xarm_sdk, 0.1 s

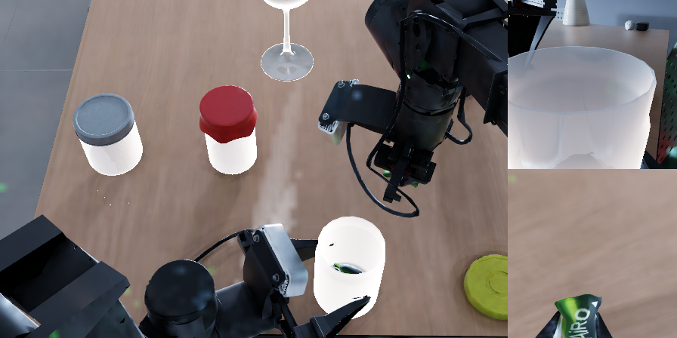R 458 -118 68, 8 3 -100, 91 -40 7, 21. L 332 -41 52, 43 -90 -4, -90 -43 -1, 71. Camera -1 5 705, 58 6 -81, 4 -100 -5
right.set_servo_cartesian([457.9, -118.4, 68.1, 176.2, -3.3, 66.7])
right.set_gripper_position(206)
left.set_servo_cartesian([332.3, -41.3, 51.6, -172.7, -87.5, -71.9])
left.set_gripper_position(690)

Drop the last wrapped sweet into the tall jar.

right.set_servo_cartesian([450.5, -115.0, 124.0, 172.7, -8.2, 63.4])
right.set_gripper_position(141)
left.set_servo_cartesian([332.2, -41.2, 51.8, -172.7, -87.5, -72.0])
left.set_gripper_position(290)
